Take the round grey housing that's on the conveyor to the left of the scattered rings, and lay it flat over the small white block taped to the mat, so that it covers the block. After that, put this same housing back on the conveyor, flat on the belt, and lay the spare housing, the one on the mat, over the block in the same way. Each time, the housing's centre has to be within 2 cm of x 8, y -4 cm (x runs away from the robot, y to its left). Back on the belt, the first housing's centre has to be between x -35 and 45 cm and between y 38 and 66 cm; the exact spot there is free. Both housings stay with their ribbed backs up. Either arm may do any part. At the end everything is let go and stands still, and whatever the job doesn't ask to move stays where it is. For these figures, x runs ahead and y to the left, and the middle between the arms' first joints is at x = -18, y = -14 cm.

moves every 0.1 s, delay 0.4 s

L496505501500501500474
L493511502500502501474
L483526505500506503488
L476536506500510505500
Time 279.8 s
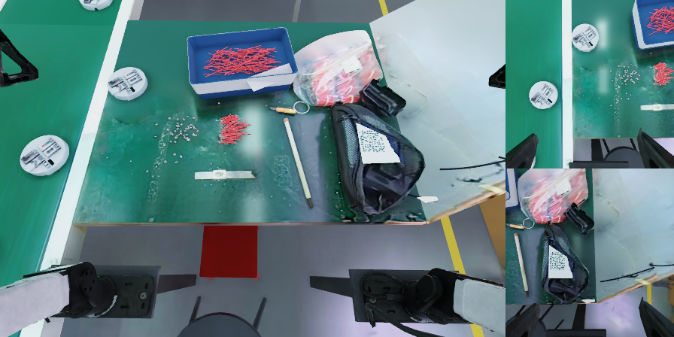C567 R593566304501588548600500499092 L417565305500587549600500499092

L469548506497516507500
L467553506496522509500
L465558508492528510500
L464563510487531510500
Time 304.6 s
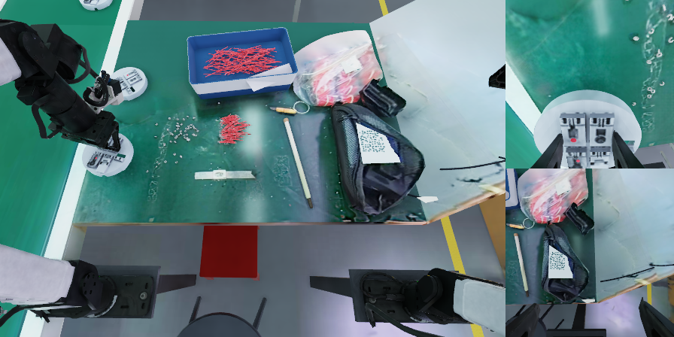C567 R593566304501588548600500499092 L421624309501600497597498474044

L423496512501486502490
L434500510501490502490
L443504509501492502490
L459510506501495502490
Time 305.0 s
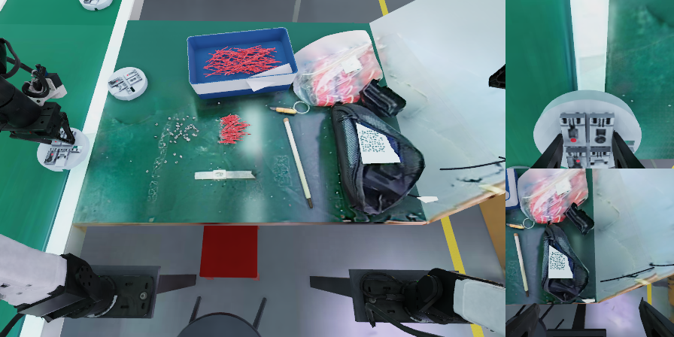C567 R593566304501588548600500499092 L391624312501600499600499501044

L469513505501497502490
L482515503
L488514504
L493511502
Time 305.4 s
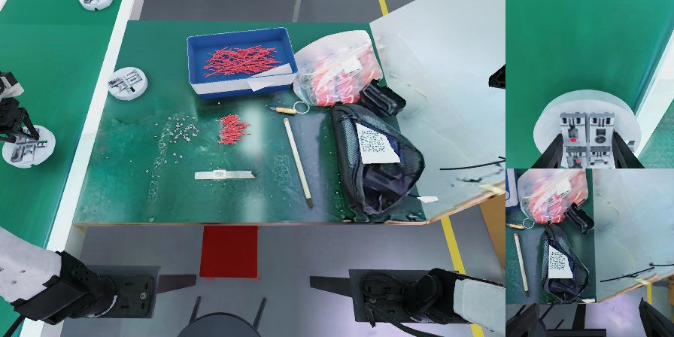C567 R593566304501588548600500499092 L369627315502600499599499515044

L497513497
L499513494
L500511494
L499506495
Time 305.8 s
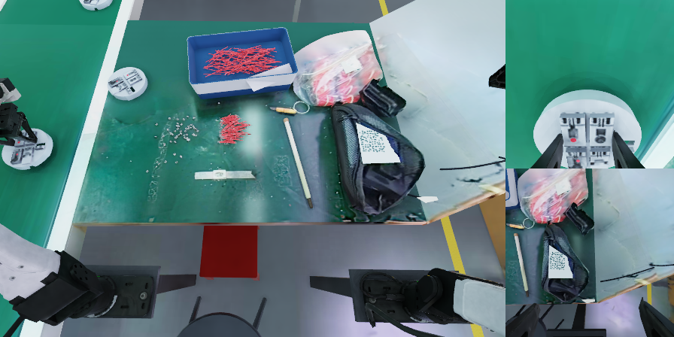C567 R593566304501588548600500499092 L364633316501600500599499517044

L499502495
L498501495
L498501496
L498501496
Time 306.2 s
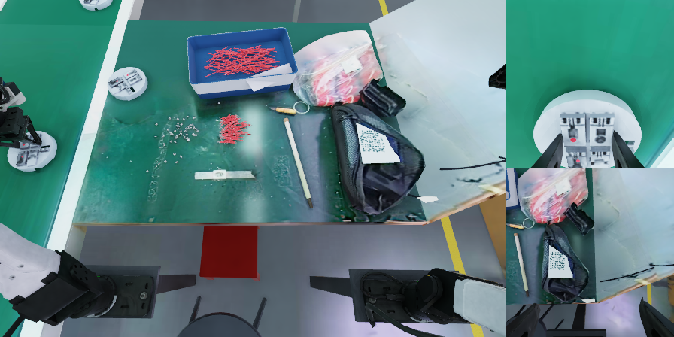C567 R593566304501588548600500499092 L364637317500600501599500517044

L498501496
L498501496
L499501496
L499501496
L499501496
L500500498499500501514
L501498499499500501505
L501498499499500500522
L504499500499500499515
L505499501499500499509
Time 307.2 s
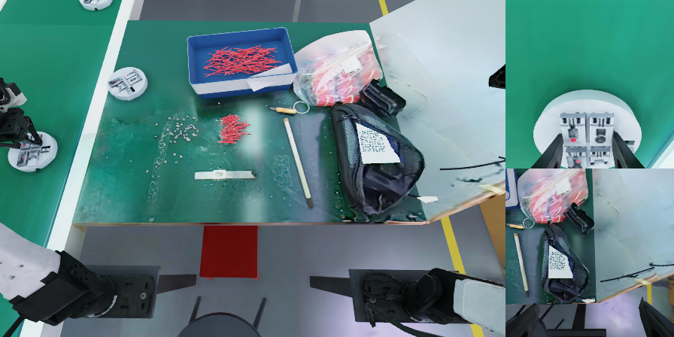C567 R593566304501588548600500499092 L364637317500600500599499517044

L507499501
L507499501
L507499501
L507492502
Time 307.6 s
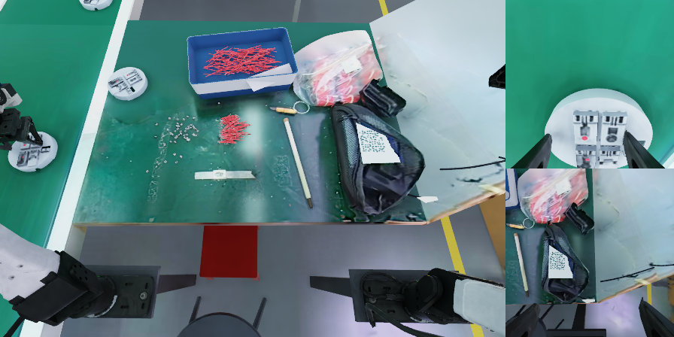C567 R593566304501588548600500499092 L361637316498600500598502518066

L504486505
L504474510503501500500
L502462516505502501500
L515459531510508497500
